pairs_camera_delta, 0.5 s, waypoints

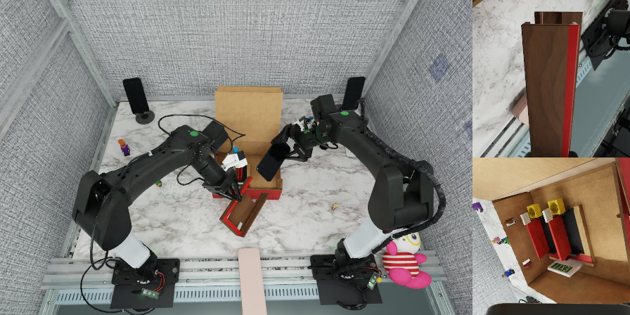R 149 -29 844, -69 27 67, 65 64 41, 73. L -1 116 739, 60 70 39, 60 -7 -80, 18. Camera 856, 0 -55 -84

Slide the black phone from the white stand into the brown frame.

R: position x=-15 y=+28 z=+5 rotation rx=-7.3 ry=-4.3 rz=+1.1 grip=-41 | L: position x=+0 y=+0 z=+0 grip=-18
